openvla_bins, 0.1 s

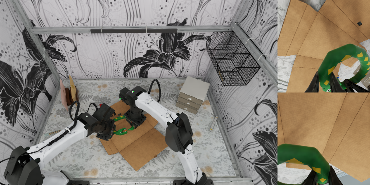R -24 184 856, -7 74 67, 78 46 -42, 19. L -139 209 834, 27 38 88, 30 -91 30, 20. Camera 910, 0 -63 -78

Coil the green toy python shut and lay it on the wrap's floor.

128 128 128 128 128 128 0 128 128 128 128 128 128 0
